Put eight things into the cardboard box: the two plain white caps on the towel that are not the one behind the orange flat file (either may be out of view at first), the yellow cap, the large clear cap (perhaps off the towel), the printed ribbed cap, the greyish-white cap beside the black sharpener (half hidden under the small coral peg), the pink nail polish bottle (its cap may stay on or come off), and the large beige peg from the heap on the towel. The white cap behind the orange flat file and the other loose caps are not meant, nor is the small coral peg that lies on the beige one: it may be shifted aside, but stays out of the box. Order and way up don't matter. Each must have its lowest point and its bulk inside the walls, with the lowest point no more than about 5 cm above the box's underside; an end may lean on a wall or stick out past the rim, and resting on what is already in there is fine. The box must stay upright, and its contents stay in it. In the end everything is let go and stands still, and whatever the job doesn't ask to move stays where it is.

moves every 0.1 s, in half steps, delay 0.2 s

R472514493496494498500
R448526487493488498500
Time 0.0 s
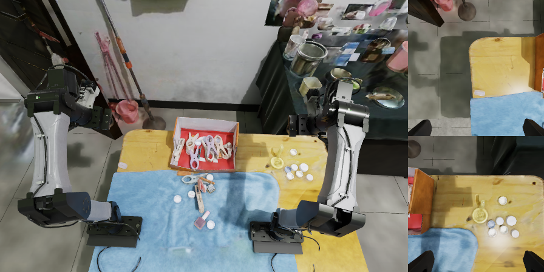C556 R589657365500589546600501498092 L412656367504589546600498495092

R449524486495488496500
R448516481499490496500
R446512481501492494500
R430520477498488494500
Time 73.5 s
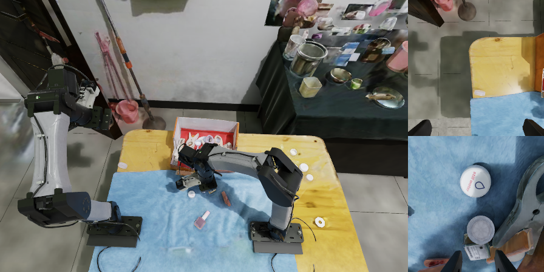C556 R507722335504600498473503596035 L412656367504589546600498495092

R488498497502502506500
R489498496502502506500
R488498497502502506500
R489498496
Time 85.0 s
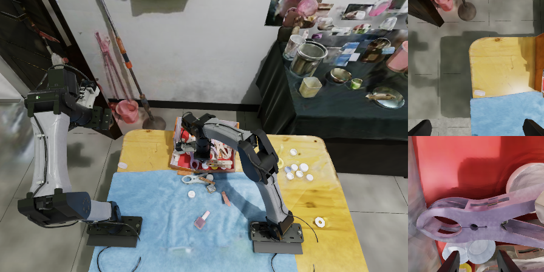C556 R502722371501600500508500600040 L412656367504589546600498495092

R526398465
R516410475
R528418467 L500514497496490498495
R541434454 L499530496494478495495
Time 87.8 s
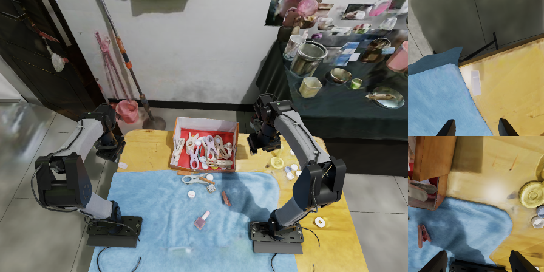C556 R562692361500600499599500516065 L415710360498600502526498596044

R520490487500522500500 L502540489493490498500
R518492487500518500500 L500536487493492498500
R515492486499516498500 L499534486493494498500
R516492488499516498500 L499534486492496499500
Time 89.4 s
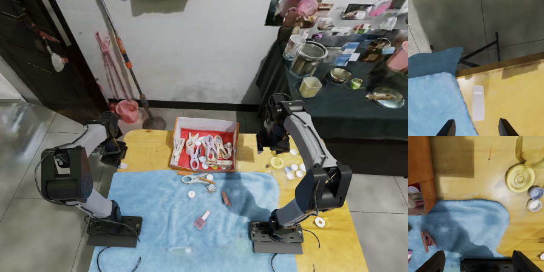C556 R568691359499600499600501497069 L415719359499600501520499598044

L501500492
L501500494
hold
hold
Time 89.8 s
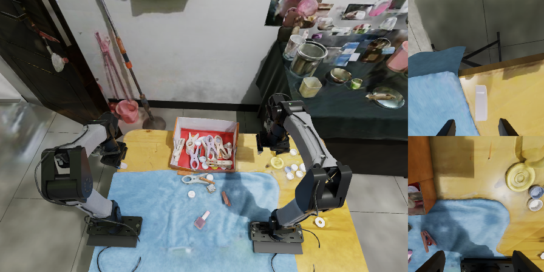C556 R568691359499600499600501496069 L415719359500600500519501598044

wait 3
L502502506500498500500
L504504512500494500500
L504520512503494500500
L504532515504496499500
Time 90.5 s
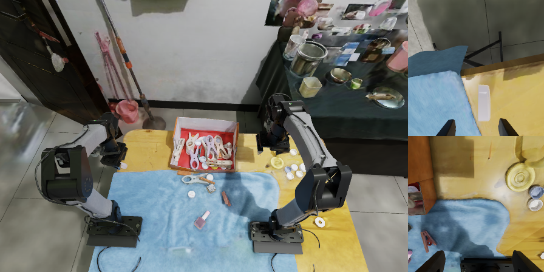C556 R568691359499600499600501496069 L415720358500600497518503598044

L504536515506498501500
L503538518508500501500
L504526522511500502500
L501514524511500502500
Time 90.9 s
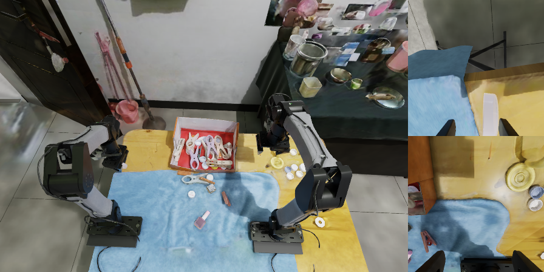C556 R568691359499600499600501496069 L415725356500600494515506599044

L501506524511502502500
L501504522508502501500
L502502519508502501495
L503502518508502501495
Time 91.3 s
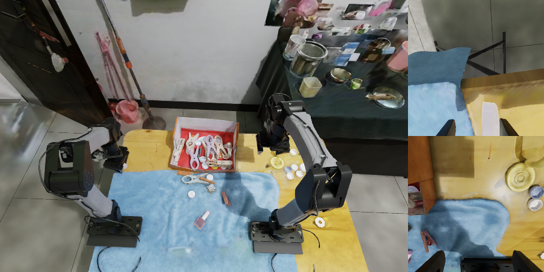C556 R568691359499600499600501496069 L415727357500600496515504599044

L502500519508502501490
L501500514506502501490
L502500509504502502490
L501500504503502500490
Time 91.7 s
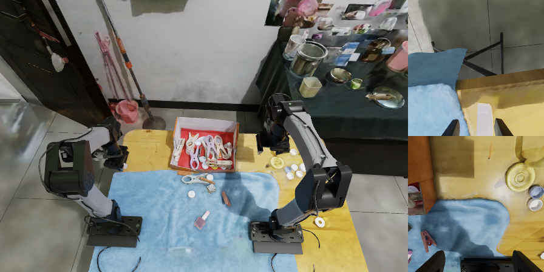C556 R568691359499600499600501496069 L415727359500600498515502599032

L502500503502502499490
L503500500500500500490
L502500499500500500490
L500500497500500500491
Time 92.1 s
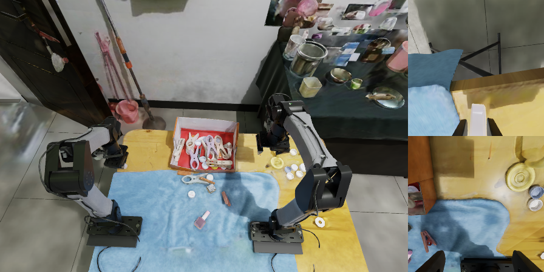C556 R568691359499600499600501496069 L415727360500600499515501599017

L500500497500500500493
L500500497500500500494
L500500497500500500495
L500500497500500500495
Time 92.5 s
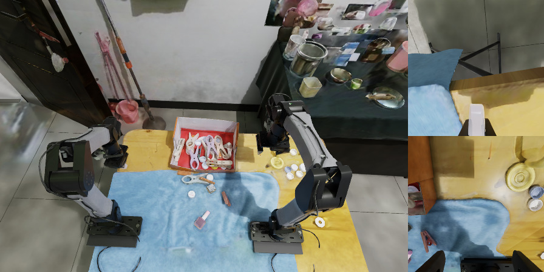C556 R568691359499600499600501496069 L415727360500600500515501599012

L500466497500500500505
L499430498
L500396497
L499370506
L500398500
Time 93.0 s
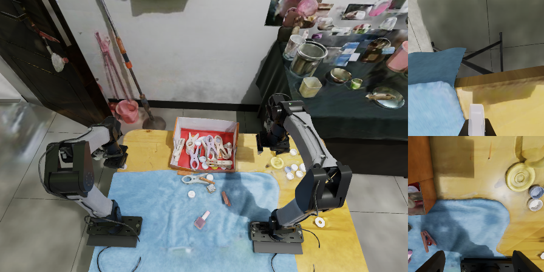C556 R568691359499600499600501496069 L415723359500600498515502599012

L500440487
L502472479492500499500
L499478486
L498478494
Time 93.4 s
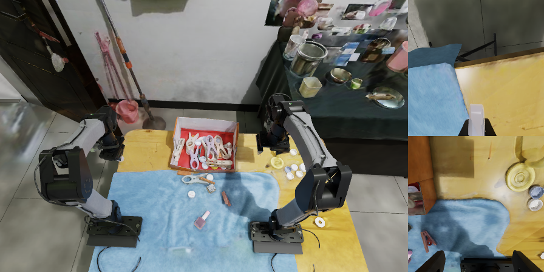C556 R568691359499600499600501496069 L415713360500600500515500599012

L499478498
L498478504
L498482504
L500488503
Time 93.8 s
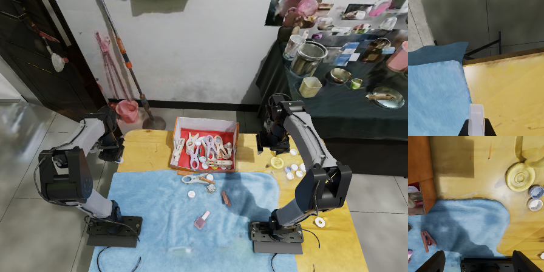C556 R568691359499600499600501496069 L416711360500600498515502599012

L500494500
hold
hold
hold
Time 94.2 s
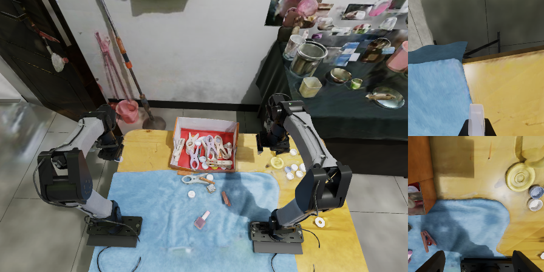C556 R568691359499600499600501496069 L416710359500600498515502599012

L529500506503514500500
L556498508501528502500
L580498510501538502500
L588498511500542500500
L568502507500532500500
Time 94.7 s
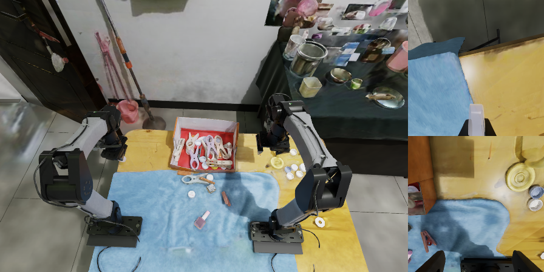C556 R568691359499600499600501496069 L423709360500600499526501596012

L566506505497534500500
L571512504494536502500
L565512506494534502500
L569516505494536502500
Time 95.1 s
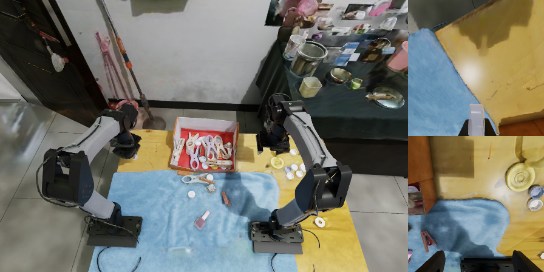C556 R568691359499600499600501496069 L435707362500600502544498590012

L571518504492538503500
L565516503492534503500
L571518504492536503500
L571518504494538505500
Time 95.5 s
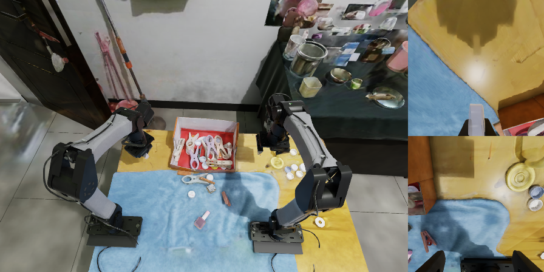C556 R568691359499600499600501496069 L447707363501600502561498579012

L564518505494534505500
L568520507494536505500
L570520510494538505500
L562522509494536505500
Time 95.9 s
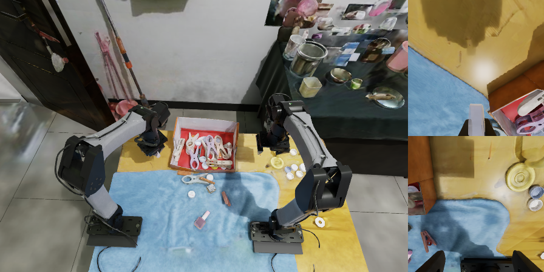C556 R568691359499600499600501496069 L458706364501600502574498568012

L567524509494538505500
L568524511494542505500
L561524511494536505500
L565526513495540506500
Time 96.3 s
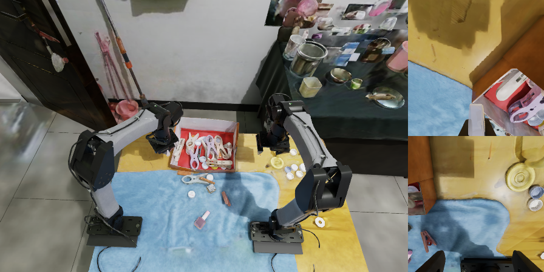C556 R568691359499600499600501496069 L469706367502600502585497553012

L568528517493542508500
L559528515493536508500
L563532517493540508500
L562534516492542509500
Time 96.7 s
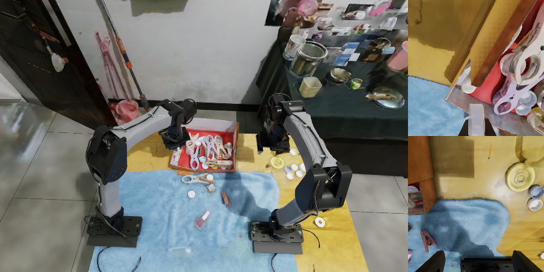C556 R568691359499600499600501496069 L481705371503600503593496536012

L558534517493538508500
L562538516492542509500
L562538516493544510500
L556538515492538509500
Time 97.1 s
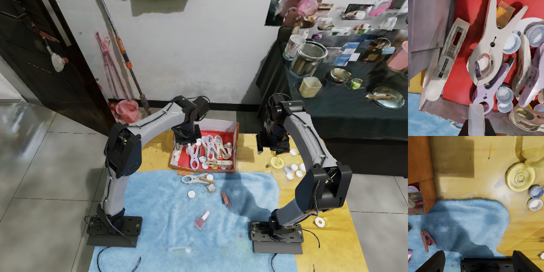C556 R568691359499600499600501496069 L491706375503600503598496519012

L545554506493534510500
L531566502491530512500
L530572503491526512500
L521564502492520509500
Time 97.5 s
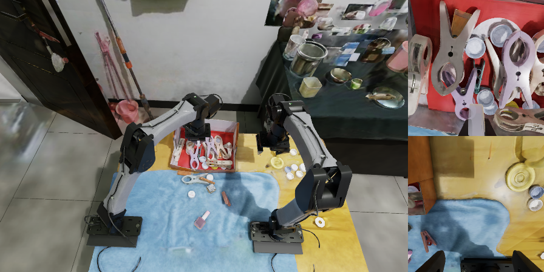C556 R568691359499600499600501496069 L500707379503600503600496502012

L510564497493514508500
L504560495493508508500
L504564495495506506500
L504570495495506506500
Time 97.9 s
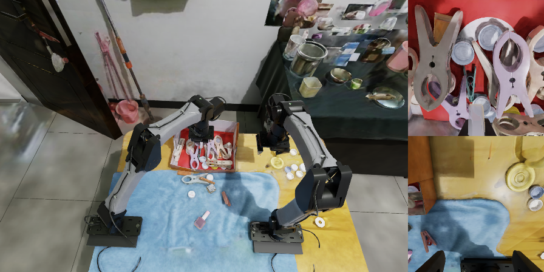C556 R568691359499600499600501496069 L502711380502600501600498496012

L504574495495504506500
L509568498496504505500
L510566500
L510566500498504504500
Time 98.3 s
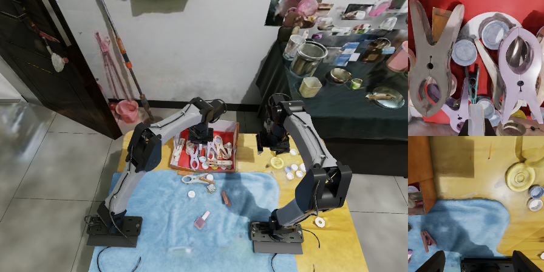C556 R568691359499600499600501496069 L501714379501600500600499495012

L508566497496504505500
L506560498496504505500
L506554498496504505500
L505554496496504505500
